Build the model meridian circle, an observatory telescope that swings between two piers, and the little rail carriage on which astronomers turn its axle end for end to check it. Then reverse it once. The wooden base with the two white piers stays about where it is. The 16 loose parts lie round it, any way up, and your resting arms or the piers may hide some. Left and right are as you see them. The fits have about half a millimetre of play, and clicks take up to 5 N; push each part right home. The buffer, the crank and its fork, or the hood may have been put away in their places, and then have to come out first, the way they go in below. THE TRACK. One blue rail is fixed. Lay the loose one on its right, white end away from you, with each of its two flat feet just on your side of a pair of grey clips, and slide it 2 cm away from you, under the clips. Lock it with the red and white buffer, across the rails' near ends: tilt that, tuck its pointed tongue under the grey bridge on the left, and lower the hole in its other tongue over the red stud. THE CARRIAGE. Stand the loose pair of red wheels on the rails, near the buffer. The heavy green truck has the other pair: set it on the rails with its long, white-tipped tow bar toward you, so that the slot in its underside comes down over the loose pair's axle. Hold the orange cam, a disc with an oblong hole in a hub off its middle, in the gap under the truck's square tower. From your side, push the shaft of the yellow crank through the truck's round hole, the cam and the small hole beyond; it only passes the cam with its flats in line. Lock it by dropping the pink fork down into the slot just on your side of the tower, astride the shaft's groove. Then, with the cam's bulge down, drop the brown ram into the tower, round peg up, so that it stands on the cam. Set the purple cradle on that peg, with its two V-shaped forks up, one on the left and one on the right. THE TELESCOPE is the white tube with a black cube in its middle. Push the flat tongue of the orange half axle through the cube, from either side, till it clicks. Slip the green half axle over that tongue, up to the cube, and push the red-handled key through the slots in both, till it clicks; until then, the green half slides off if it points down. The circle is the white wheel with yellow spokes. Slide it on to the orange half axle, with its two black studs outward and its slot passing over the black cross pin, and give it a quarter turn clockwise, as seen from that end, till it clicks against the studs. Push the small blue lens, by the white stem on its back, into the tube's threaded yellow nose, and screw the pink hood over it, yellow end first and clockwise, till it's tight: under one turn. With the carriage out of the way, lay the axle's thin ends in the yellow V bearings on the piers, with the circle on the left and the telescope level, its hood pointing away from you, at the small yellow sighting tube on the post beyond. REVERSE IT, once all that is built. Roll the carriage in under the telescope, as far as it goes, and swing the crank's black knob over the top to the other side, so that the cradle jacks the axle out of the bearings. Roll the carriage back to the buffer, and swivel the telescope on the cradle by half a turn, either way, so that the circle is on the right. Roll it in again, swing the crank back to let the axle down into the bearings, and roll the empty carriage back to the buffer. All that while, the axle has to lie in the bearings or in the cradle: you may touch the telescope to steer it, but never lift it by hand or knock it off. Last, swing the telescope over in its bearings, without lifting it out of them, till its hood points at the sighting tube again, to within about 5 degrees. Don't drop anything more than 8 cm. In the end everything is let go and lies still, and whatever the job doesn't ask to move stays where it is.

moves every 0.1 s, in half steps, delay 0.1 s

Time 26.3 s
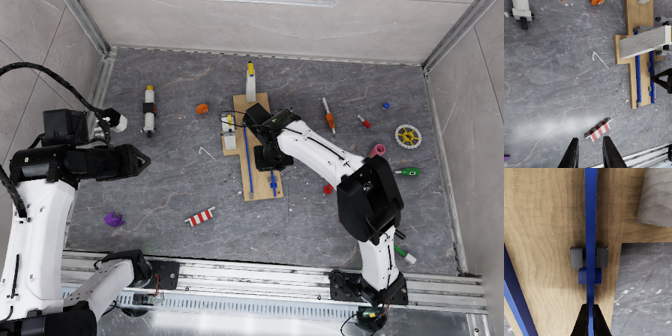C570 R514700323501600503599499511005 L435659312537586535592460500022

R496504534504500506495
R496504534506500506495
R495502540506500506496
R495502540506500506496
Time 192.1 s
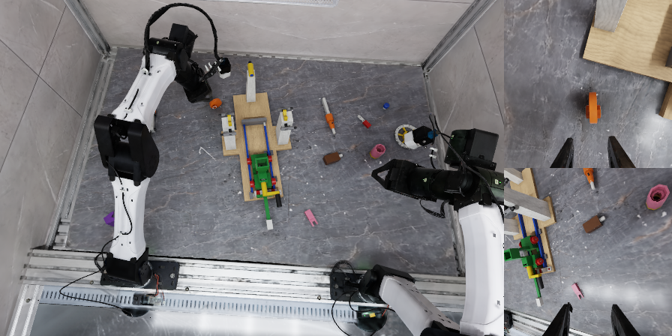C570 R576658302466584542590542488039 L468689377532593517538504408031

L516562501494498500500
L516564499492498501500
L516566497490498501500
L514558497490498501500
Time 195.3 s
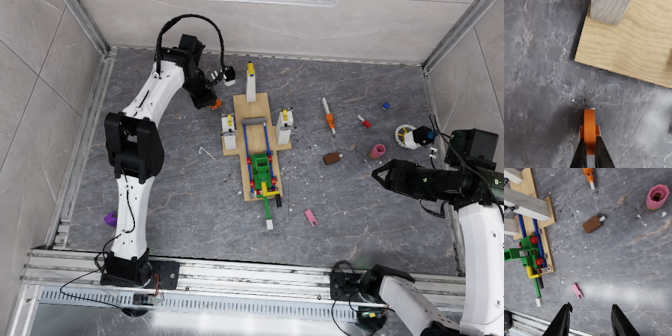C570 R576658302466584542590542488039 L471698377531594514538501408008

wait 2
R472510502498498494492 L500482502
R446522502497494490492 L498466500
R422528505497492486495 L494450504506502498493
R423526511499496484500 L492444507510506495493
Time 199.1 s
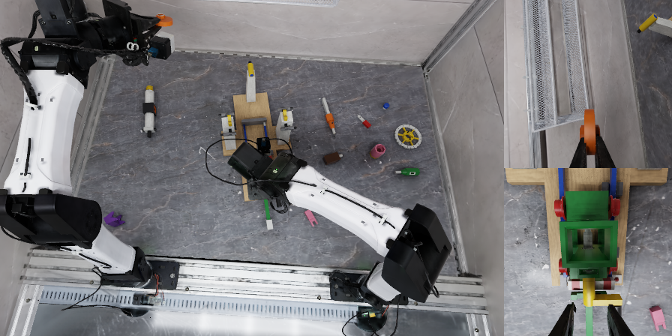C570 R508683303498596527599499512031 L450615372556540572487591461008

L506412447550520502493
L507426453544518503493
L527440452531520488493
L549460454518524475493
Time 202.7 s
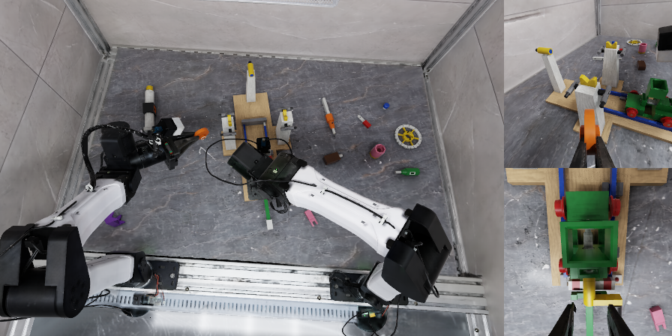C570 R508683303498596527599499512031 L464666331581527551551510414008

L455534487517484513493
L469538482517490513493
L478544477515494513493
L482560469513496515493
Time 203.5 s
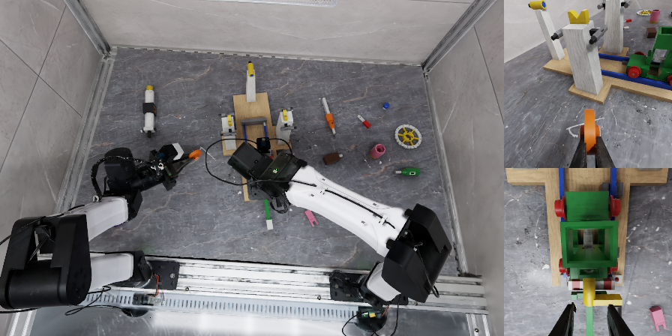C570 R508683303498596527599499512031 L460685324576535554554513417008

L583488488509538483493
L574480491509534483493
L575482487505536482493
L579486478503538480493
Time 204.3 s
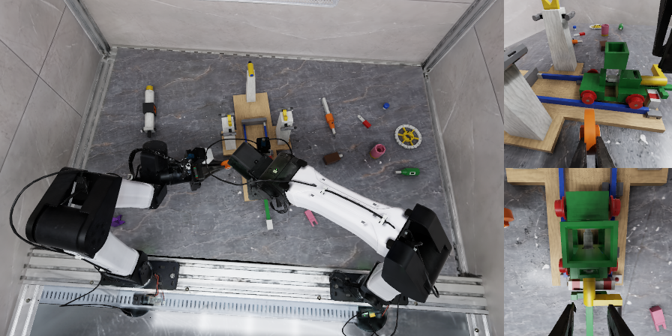C570 R508683303498596527599499512031 L482688319592529526526504404008

L540490477501522488493
L533492480501518490493
L529494484503516490493
L529498484501516490493
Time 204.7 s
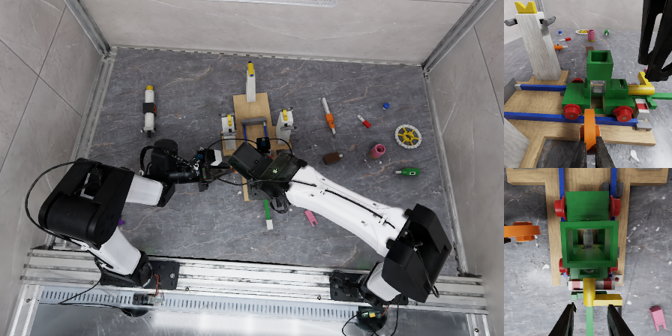C570 R508683303497596527599499512031 L488689316595526517518501402008

L525498484501514492493
L519492487503512492493
L519492489505510492493
L519498491504508494493
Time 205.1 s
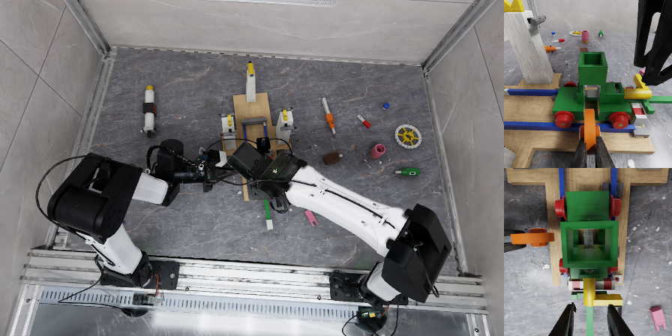C570 R508683303497596527599499512031 L491689316596525514514500401008

L521502490504506494493
L518498495506506494493
L512496499506504496493
L506492502506502496493
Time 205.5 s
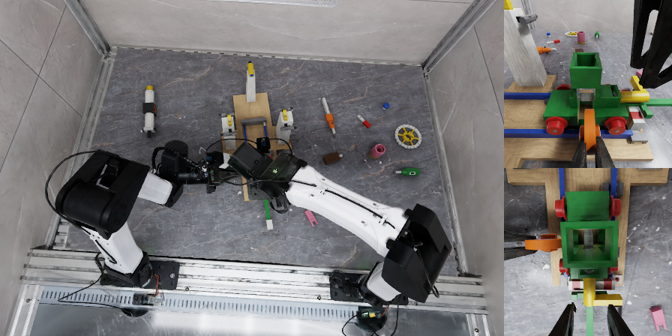C570 R508683303497596527599499512031 L493691314596524511512499401008

L504492500506502496493
L504494498506502496493
L504496496506502496493
L502498496
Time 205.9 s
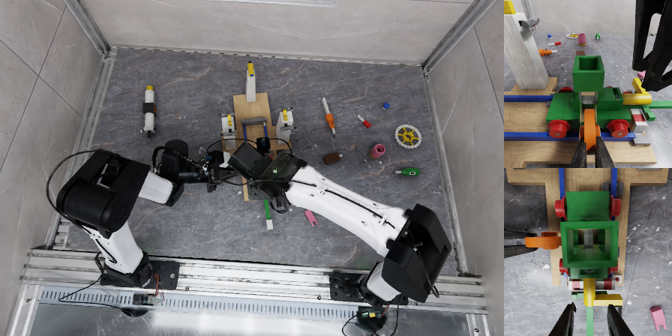C570 R508683303497596527599499512031 L494690315597523512512500401008

L502500494
L500500494
L499502492
L497504492
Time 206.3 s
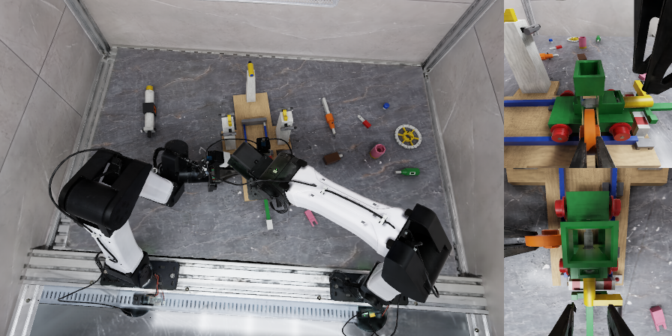C570 R508683303497596527599499512031 L494689315597521512512502401008

L497504492
L500504494
L500502496
hold
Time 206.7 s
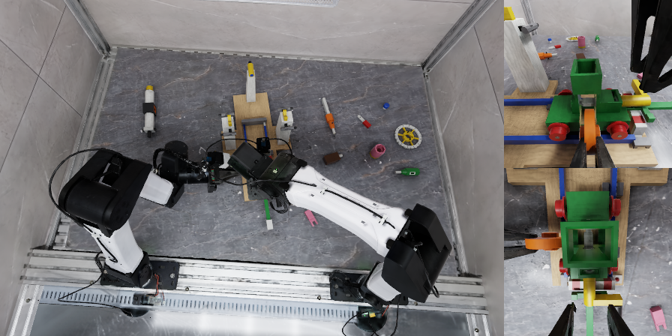C570 R508683303497596527599499512031 L494689315597522512511502401008

hold
hold
R500514506
R501526510
R501528510
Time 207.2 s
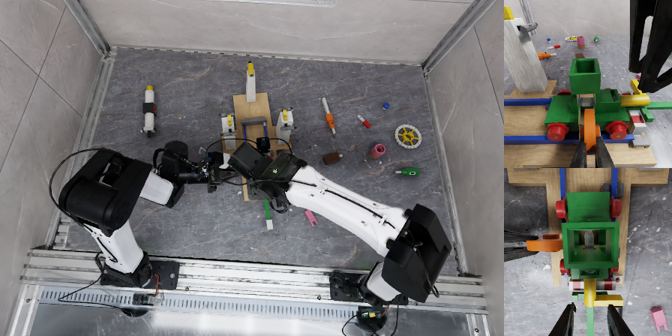C570 R507683303497596527599500512031 L494689315597521511511501401008

R505536508
R508538503
R512540503498500494500
R514536501498500494500
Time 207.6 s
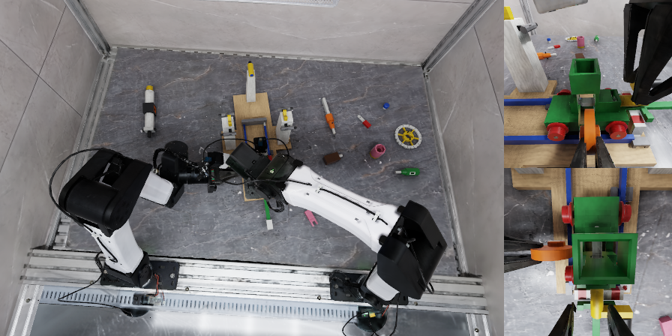C570 R506686305496596528599501513031 L494689314597521511511501401008

R514534503
R516532503
R516532505
R516530503498502494500
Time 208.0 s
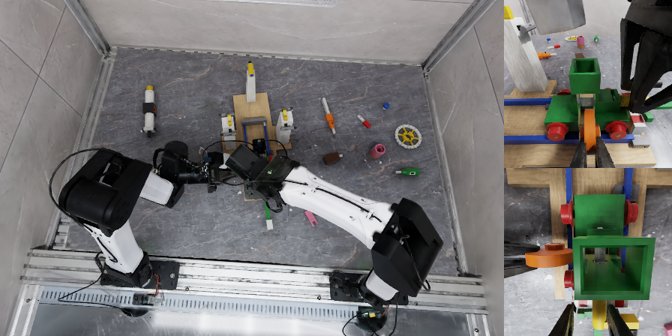C570 R505689305495596528599501513031 L494690314597522511511501401008

R518528503496502494500
R518524501496502494500
R518522501
R518520501
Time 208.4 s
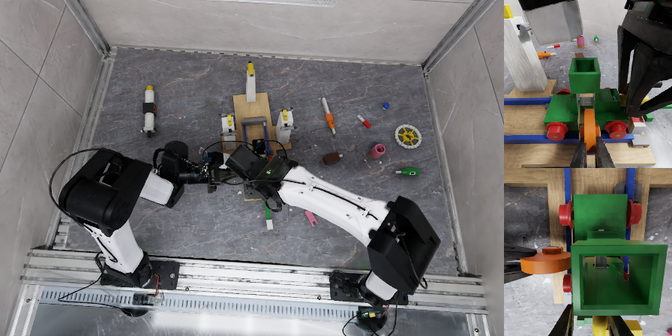C570 R505691306496596528599501513031 L494690314597522511511501401008

R518520499
R518518499498502496474
R516518499498502496474
R510516497496500498488
R504516494496500500494
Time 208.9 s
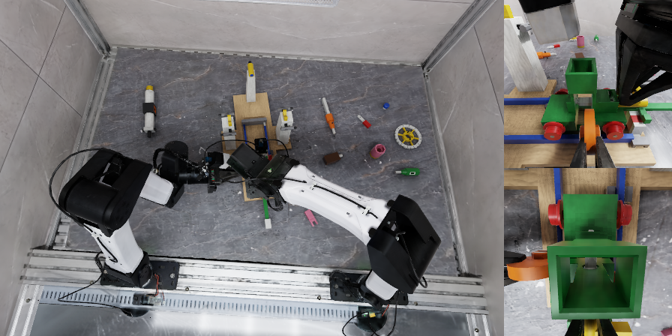C570 R507691307498596529599498512012 L494690314597522511511501401008

R504516494496500500494
R506516494496500500494
R504516494
R504516494
R504516494
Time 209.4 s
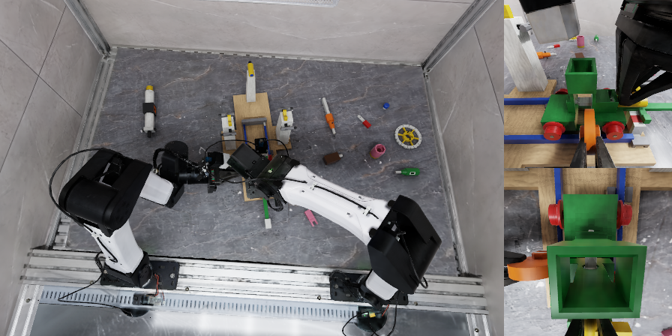C570 R507691307498596529599499512012 L494690314597522511511501401008

R503516492
R503516492
R505516492
R505516492
R505516492
R505516492
R505516492
R505516492
R505516492
R505516492
R503506490500496494490
R503496488505494492490
R503496484505494492490
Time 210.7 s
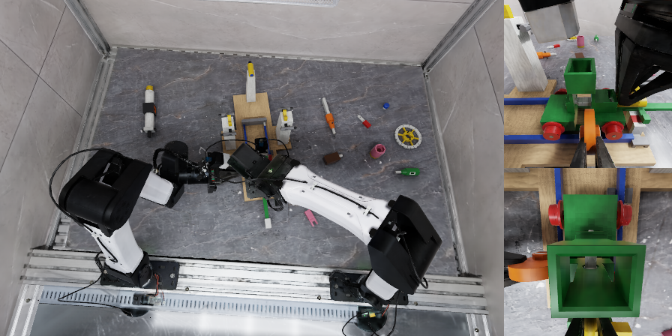C570 R507691307497596529599499512012 L494690314597522511511501401008

R507496479504496494490
R508496471502496494490
R507496461
R509496457
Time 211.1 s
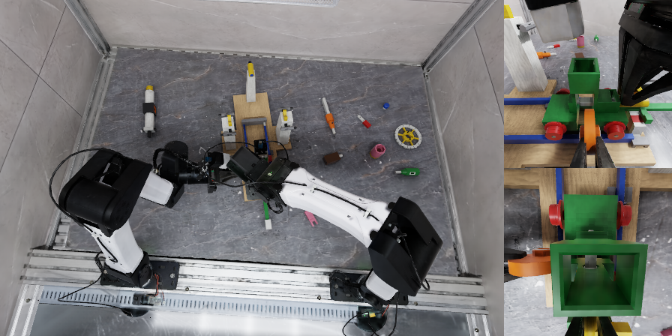C570 R507691306499595531599497513012 L494690314597522511511501401008

R509496455
R509496457
R509496459
R511496455
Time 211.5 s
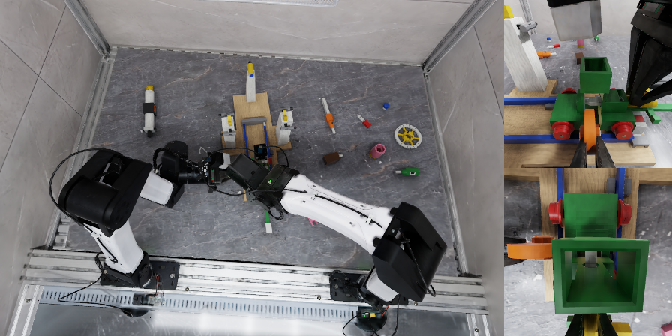C570 R507691303499594533599496513012 L494690314597522511511501401008

R511496453496498496490
R511496453494498496490
R509494457492498497490
R509494457490498497490
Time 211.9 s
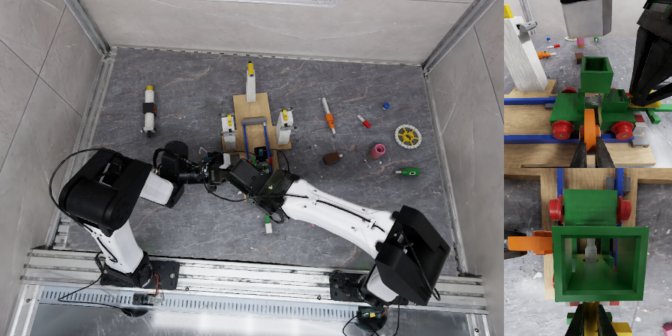C570 R507691302499593536599496513012 L494690314597522511511501401008

R509494457490496497490
R509494457490496497490
R509494457490496497490
R509494457488496497490
R508498477492500497490
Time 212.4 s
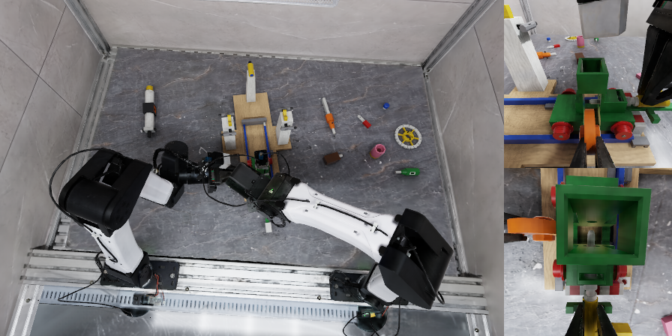C570 R508691298500594533599495515012 L494690314597522511511501401008

R504498506
R501496514
R499496514
R499496512
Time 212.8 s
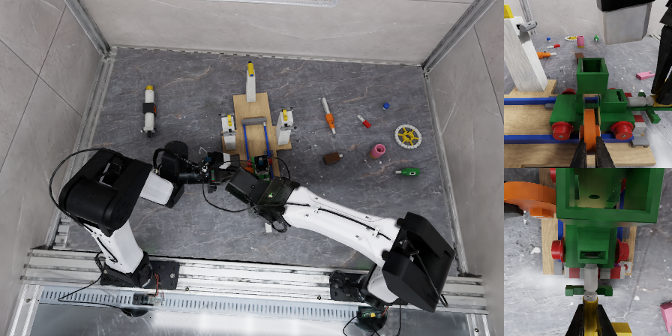C570 R508691295500595530599495516011 L494690314597522511511501401008

R499496512
R499496512
R499496510
R499498508
R499498508
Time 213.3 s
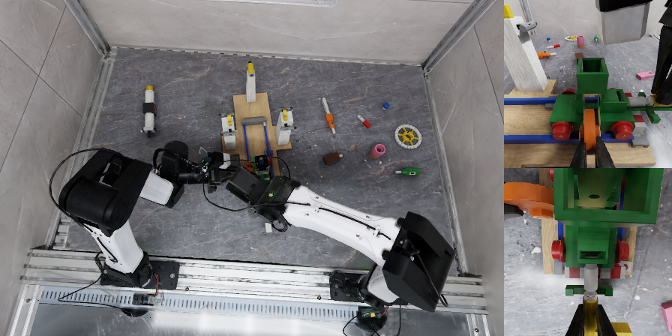C570 R508691295500596529599496515011 L494690314597522511511501401008

R499498508
R499498508 L504500500
R498498506 L510498499500502502493
R500500506 L514498499
R500502504 L516498501500502502493
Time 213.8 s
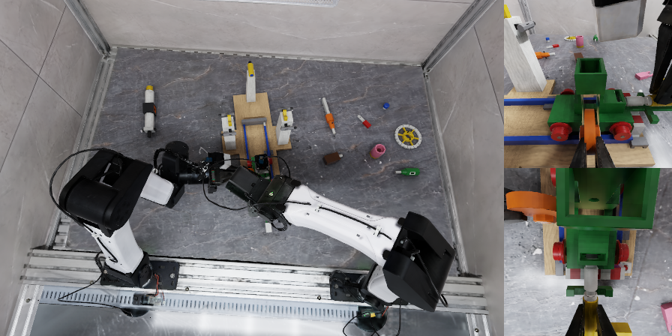C570 R508690295499596529599496515011 L494690314597522510510500401008

R500502504 L512496505
L507494512
L505494512
L505494512
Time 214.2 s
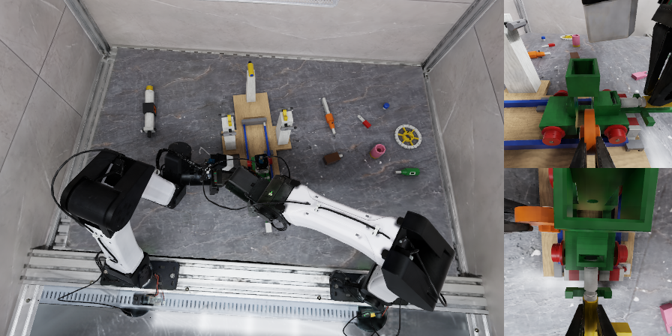C570 R508690296500595530599495515011 L496690313597523508509500400008

L505494512
L505494512
L503494512
L503496508
L500498504
hold
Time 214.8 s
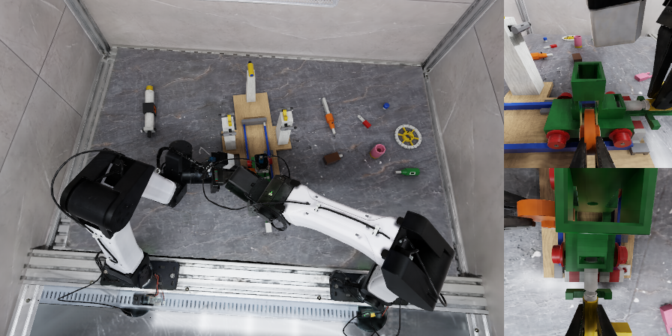C570 R508690296500595531599495515011 L496689314597523509509501400008

hold
hold
L504500502
L508502501
L512500501
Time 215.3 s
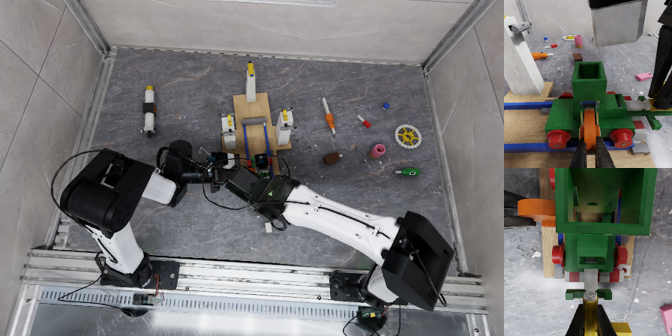C570 R508690296500595531599495514007 L496689314597523510510501400008

L512502501
R502504494498498500506 L512502503
R504504494498498500506 L512504505
R504504496498498500505 L514504503
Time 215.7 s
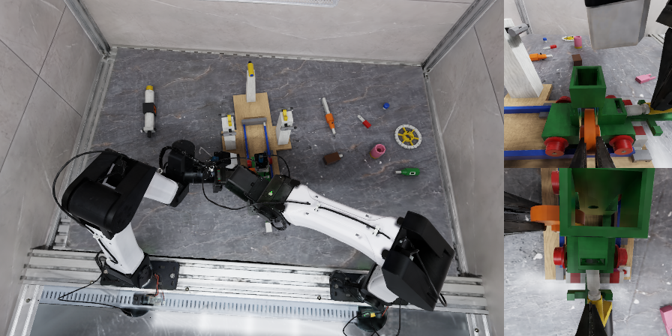C570 R508690297500595532599495514000 L498689314597523509509501400008

R504504496 L512506503
R502502496498500500505 L512508505
R502502496498500500505 L514506505
R504502496 L518506505
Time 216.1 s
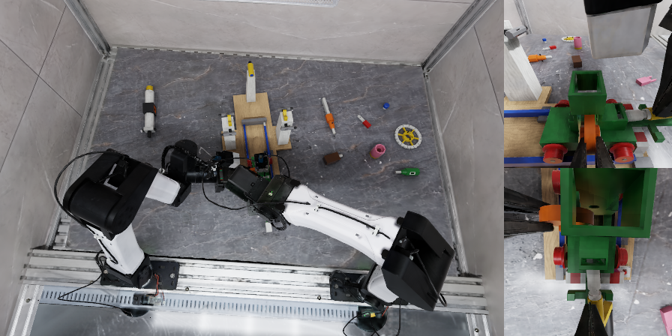C570 R508690297500595532599495515001 L500689314597523509510500400008

R502500496 L520506505
R502500496 L525504506
R502500496 L528502506
R502500496 L532500506
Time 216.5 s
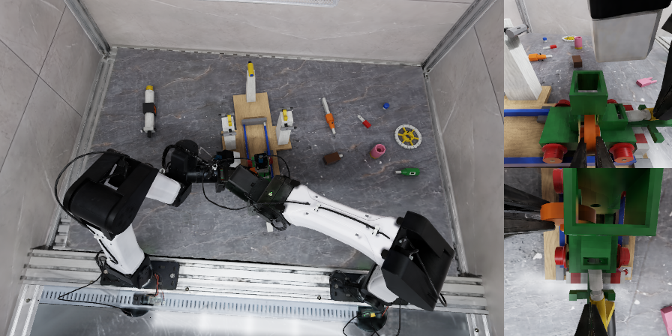C570 R508690296500595531599496515001 L500689314597523510510499401008

L528498504
L514500503
L508502501
L502504502
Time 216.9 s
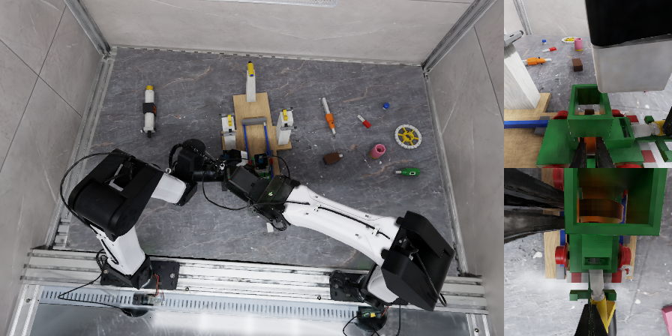C570 R508691296499595531599496515001 L504688315597524510510501401008

L502506502
L502506502
L502506502
L502506502
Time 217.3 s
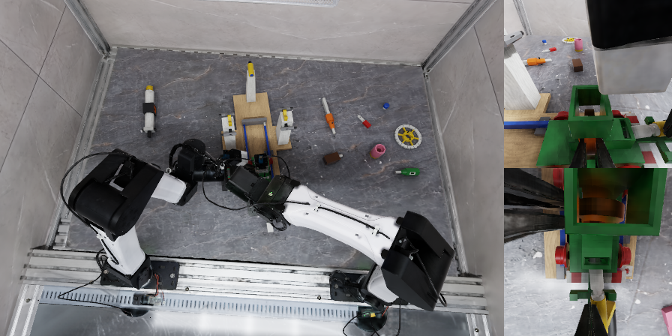C570 R508691296499595531599496515001 L504688315597523510510501401008

L500504500
hold
hold
hold
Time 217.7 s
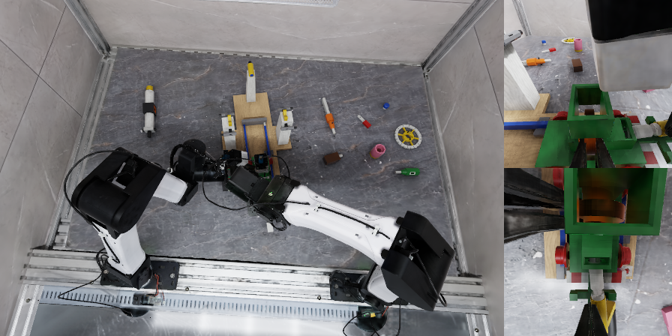C570 R508691296499595531599496515001 L505688315597523510510501400008

R500486494
R499472486498500502500
R511462481495500510526
R517452479493498521526
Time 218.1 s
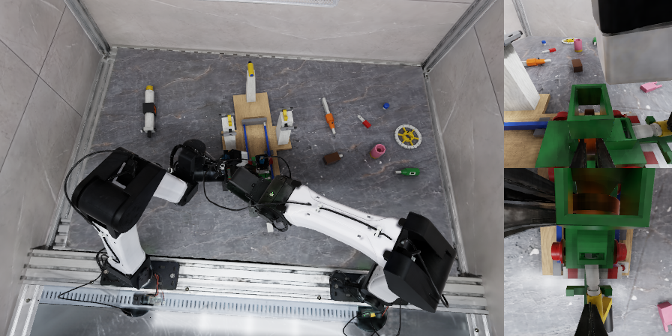C570 R510689295501596530599495515007 L505688315597523510510501400008

R524468472490496535513
R534492464487492541500
R524520468489490541500
R500526478495486540500
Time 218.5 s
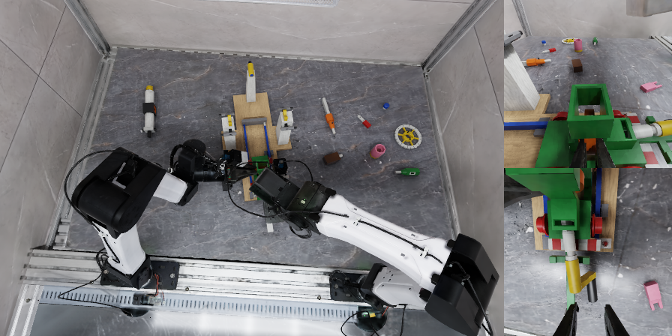C570 R518686288489596524599508514026 L505688315597523510510501400008

R479522489499486538500
R472512500502488534500
R468506508506490530500
R469504510508492526500
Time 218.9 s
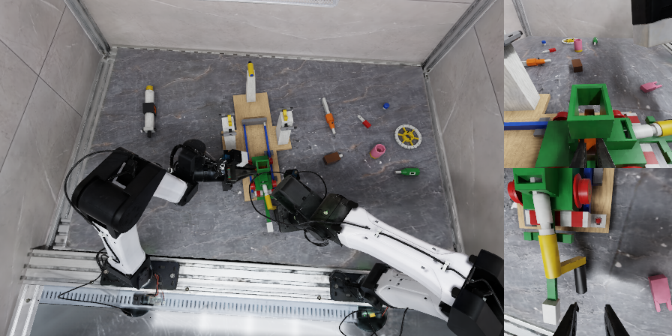C570 R522691283477595519597520517026 L505688315597523510510501400008

R473504512508492522500
R475504512505494520500
R477502514507496518500
R477504512507496518500
